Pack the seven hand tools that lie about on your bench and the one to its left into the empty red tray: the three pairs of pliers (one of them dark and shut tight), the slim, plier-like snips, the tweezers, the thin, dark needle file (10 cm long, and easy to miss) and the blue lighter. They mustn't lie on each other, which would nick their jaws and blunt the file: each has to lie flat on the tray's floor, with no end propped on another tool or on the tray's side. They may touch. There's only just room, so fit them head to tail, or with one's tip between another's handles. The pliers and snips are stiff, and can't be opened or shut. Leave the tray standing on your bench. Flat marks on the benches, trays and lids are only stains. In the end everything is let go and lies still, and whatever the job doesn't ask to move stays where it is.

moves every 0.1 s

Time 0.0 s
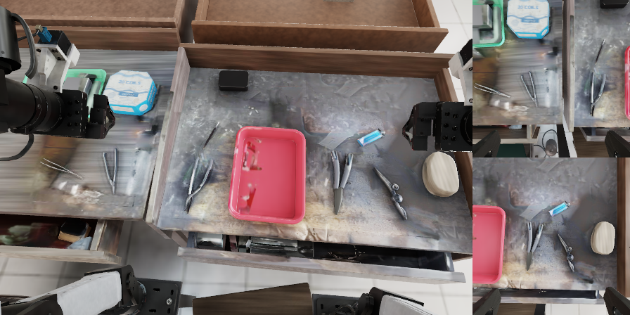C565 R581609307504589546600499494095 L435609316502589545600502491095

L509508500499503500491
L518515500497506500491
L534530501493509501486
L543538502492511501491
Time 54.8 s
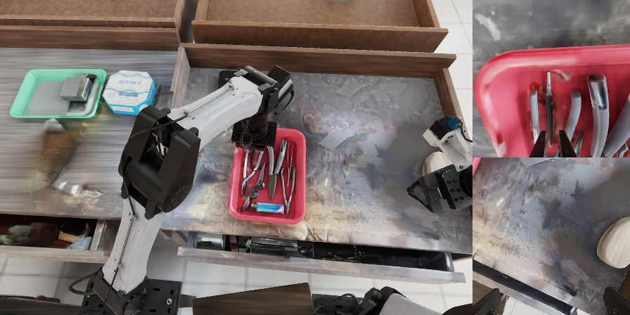C565 R595643298486593534593501536094 L509676335500600500599500485013

L498505500
L498505500
L498504500
L499502500
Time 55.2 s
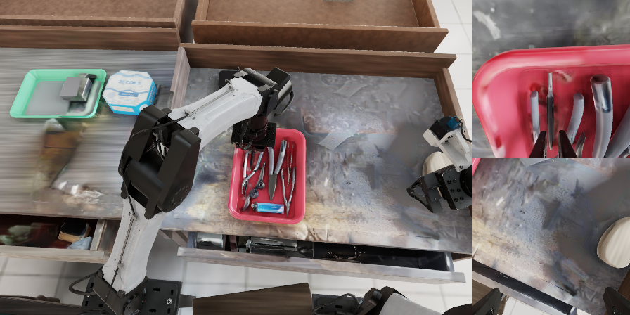C565 R595643298486593534593501536094 L509677335500600500599500486013

hold
hold
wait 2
L500503500
L500506501
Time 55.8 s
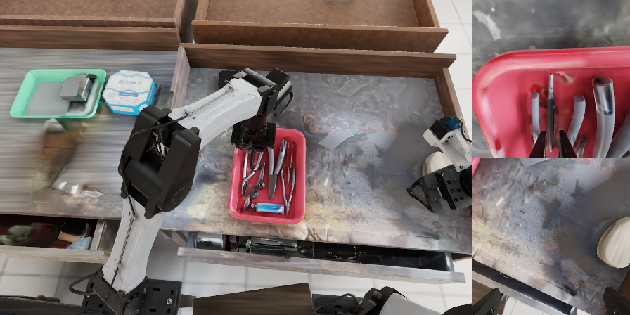C565 R595643298486593534593501536094 L509678335500600500599500486013

L500508501
L500510501
L500510501
L500510501
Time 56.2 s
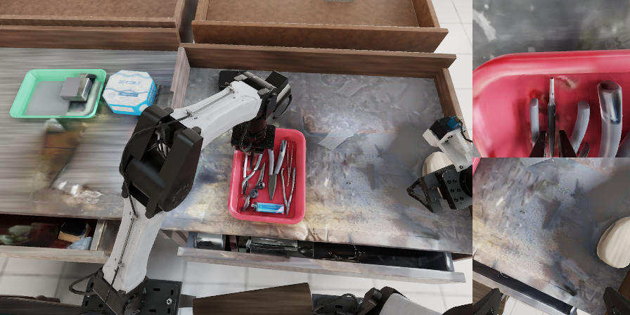C565 R595643298486593534593501536094 L509680335500600500599500486013

L500508501
L500506501
L500505501
L501504501
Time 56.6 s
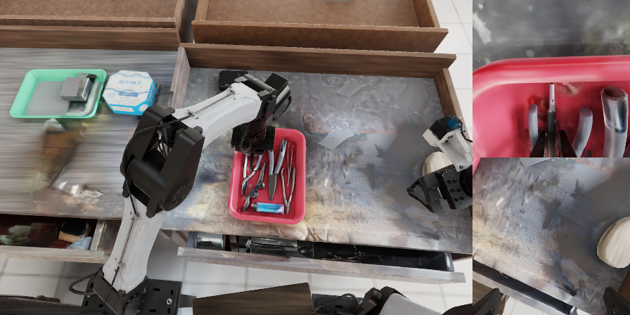C565 R595643298486593534593501536094 L509682335500600501599500486013

L500503500
L500503499
L500502499499500500487
L500502499499500500487
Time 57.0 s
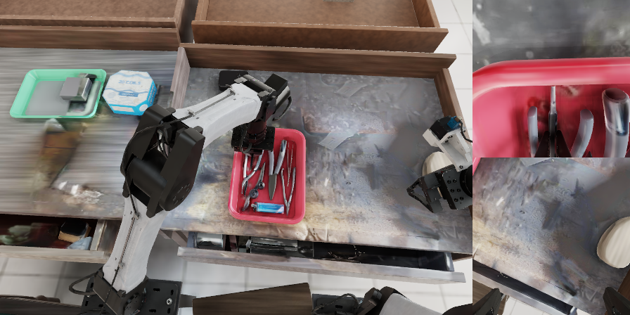C565 R595643298486593534593501536094 L509682335500600501599500486006

L500502500499500500494
L500502500499500500494
L500501500500500500494
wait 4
L500497500
L501493500501500499494
L501489501502500498494
L501485501502500498494
L502482500501505499494
L502479499501509499494
L503479498500511500494
L504480498500512499494
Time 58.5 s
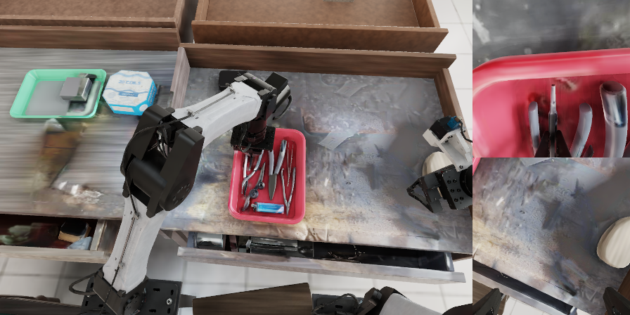C565 R595643298486593534593501536094 L509681335499600500598501481006

L504482499501509499494
L503486498501507499494
L504487498501505499494
L504487499501504499494
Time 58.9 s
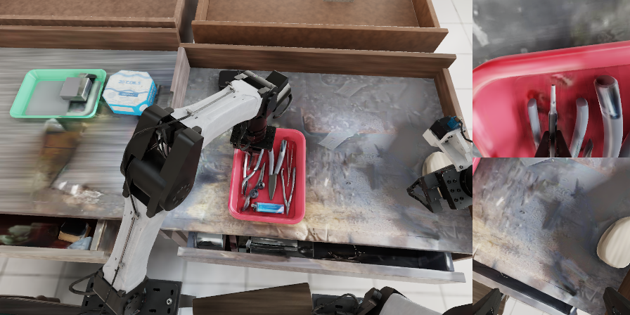C565 R595643298486593534593501536094 L508680335499600499597501477006

L504487499501503499494
L504488500
L503490500
L502492500
